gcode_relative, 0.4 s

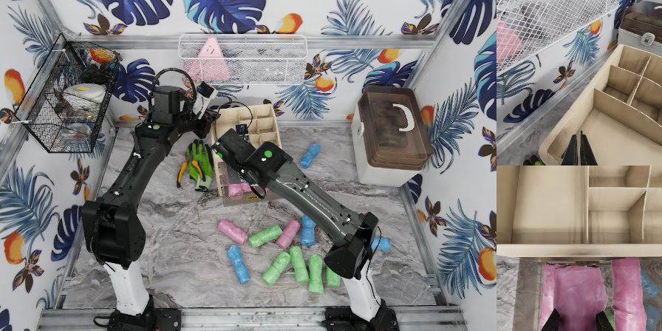R 366 25 258, 58 7 -81, 14 -99 2, 27. L 532 113 296, 63 -64 -44, -73 -68 -4, 5. Camera -86 26 944, 56 -1 -83, -1 -100 1

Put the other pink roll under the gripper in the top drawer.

T1 G91 G1 X4.3 Y1.6 Z-17.7 A0.1 B-0.6 C-0.1 S22.0
T2 G91 G1 X0.0 Y0.0 Z0.0 A-0.3 B0.0 C-0.1 S5.4
